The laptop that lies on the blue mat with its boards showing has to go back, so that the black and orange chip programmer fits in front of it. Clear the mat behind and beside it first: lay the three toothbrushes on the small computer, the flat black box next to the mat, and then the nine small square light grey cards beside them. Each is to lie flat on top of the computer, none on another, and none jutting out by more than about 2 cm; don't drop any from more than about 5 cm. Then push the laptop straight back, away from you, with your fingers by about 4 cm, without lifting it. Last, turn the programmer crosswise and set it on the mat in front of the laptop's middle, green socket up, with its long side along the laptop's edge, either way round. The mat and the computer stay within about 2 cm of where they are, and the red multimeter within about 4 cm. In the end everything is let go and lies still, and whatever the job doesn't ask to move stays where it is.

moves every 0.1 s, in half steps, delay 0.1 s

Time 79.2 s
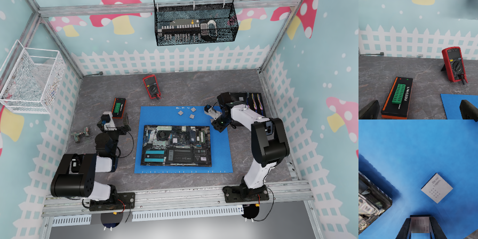C562 R551736363486598513569500572022 L425702364501505600600493499094

R502490500502500500479
R500462502504502500479
R500434506506502502479
R515402513506512502490
R529378520508520502490
R570380530508546502490
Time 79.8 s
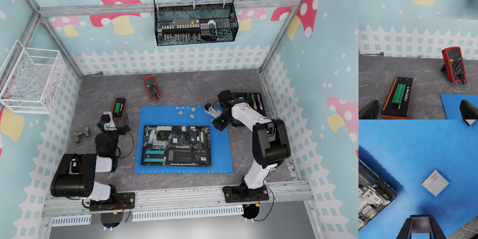C562 R551730364486598513569500572022 L425702364501505600600493499094

R608396530502570500490
R636440532494590500490
R644472534492596498490
R636496540494596498490
R632510546496592498490
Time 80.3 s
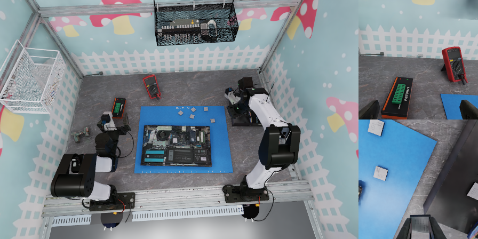C562 R571717372492598520593500537022 L425702364501505600600493499094

R596522532498570498490
R567528518500552498490
R537532510502532496490
R522538505502520496490
R518530503502512496490
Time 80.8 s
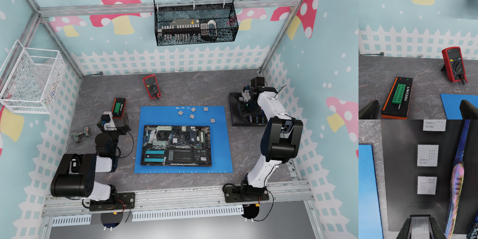C562 R585723376498598518600502503022 L425702364501505600600493499094

R516514507502510496490
R516500509504508496490
R516496509504508496490
R516496507504508496490
R516496505502508496490
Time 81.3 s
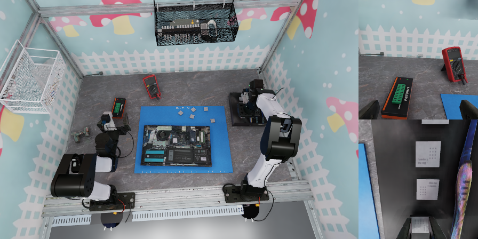C562 R585726376498598518600502502022 L425702364501505600600493499094

R512498505502508496490
R508498502500506496490
R506498502
R504498500
hold
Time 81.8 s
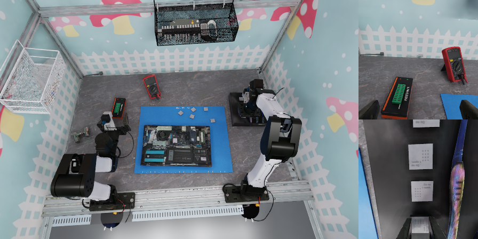C562 R587726376500598518600500499022 L425702364501505600600493499094

hold
hold
R500504502500498502514
R500510502502498502510
R500512502500498502508
R500512500
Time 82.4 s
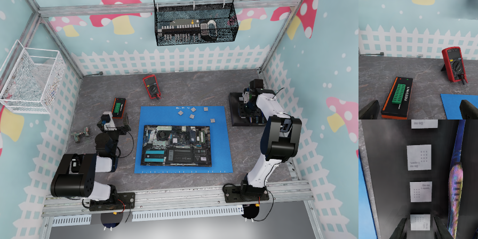C562 R587726377501598519600500499032 L425702364501505600600493499094

R500490498500498500500
R500464498504498500500
R478448497
R458434496506496500500
R408444493510494501504
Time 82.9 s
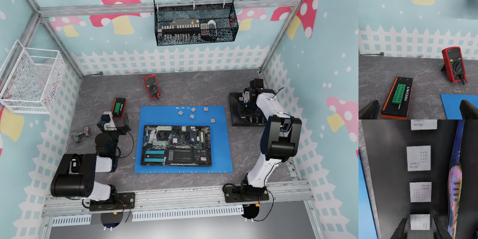C562 R586725377501598519600500498031 L425702364501505600600493499094

R363462486512490503500
R333506480508490502508
R331544474502494502506
R363566482502500500500
R388574494506504500500
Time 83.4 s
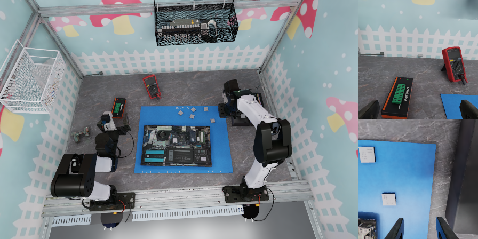C562 R558724374498598522600500509040 L425702364501505600600493499094

R440562501506506500500
R472540504506508500500
R493516510506506500500
R498506508506504500500
R502506502
